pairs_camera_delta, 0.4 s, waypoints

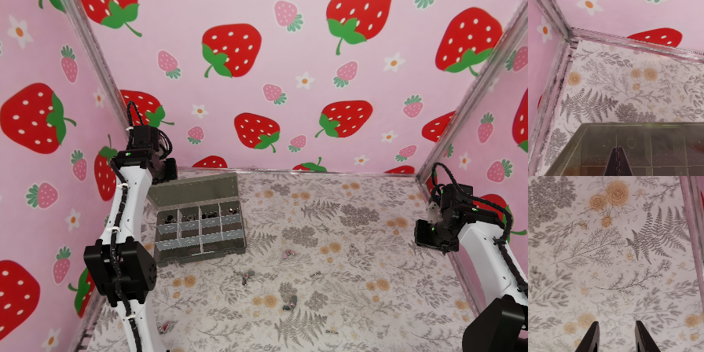R 461 188 809, 10 40 91, 96 20 -19, 31. L -312 -5 887, -9 12 99, 99 -13 10, 1. Camera 890, 0 -67 -75

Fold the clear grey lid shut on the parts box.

R: position x=+0 y=+0 z=+0 rotation rx=+0.1 ry=+0.0 rz=+0.0 grip=+1 | L: position x=+15 y=+70 z=-45 rotation rx=-6.2 ry=+0.9 rz=-0.7 grip=+1
